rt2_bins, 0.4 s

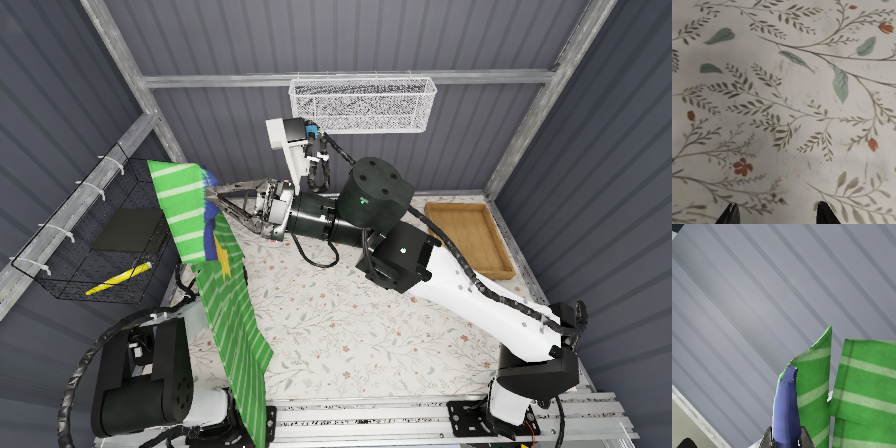R 189 200 563, 5 95 30, 73 17 -66, 11. L 382 364 64, 75 10 -65, 12 -99 -1, 40. Camera -54 60 794, 64 -1 -77, -2 -100 -1

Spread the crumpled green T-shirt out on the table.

0 134 107 100 123 145 94 255 128 128 128 128 128 128 145
